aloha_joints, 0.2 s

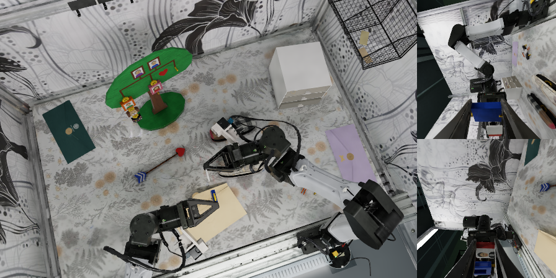R joints 28 92 49 42 -61 85, 286 12 253, 1 100 -1, 7 -1 -100, 31. L joints -28 68 26 46 65 93, 182 36 256, -4 -100 1, 15 -2 -99, 46. Camera 116 69 1112, 27 -9 -96, -31 -95 0
[-0.496, 1.178, 0.460, 0.809, 1.130, 1.624, 0.50, 0.488, 1.606, 0.853, 0.735, -1.073, 1.485, 0.33]

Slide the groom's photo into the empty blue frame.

[-0.496, 1.178, 0.460, 0.809, 1.130, 1.624, 0.01, 0.502, 1.563, 0.806, 0.798, -1.058, 1.546, 0.00]
